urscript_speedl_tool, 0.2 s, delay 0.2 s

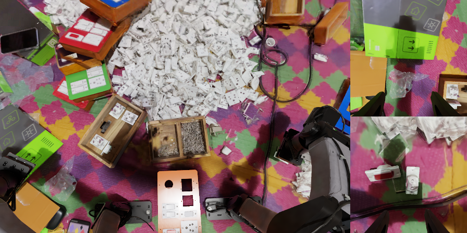R 389 698 55, 18 98 -8, -47 2 -88, 50. L -440 568 -17, -36 91 19, 47 0 88, 65. Camera 769, 0 97 25, 100 0 0

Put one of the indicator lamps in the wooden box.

speedl(in_tool([-0.002, -0.001, 0.002, 0.00, 0.00, -0.02]), a=5) # right
rq_move(115) # right
speedl(in_tool([0.000, 0.000, 0.000, 0.00, 0.00, 0.00]), a=5) # left
rq_move(76) # left
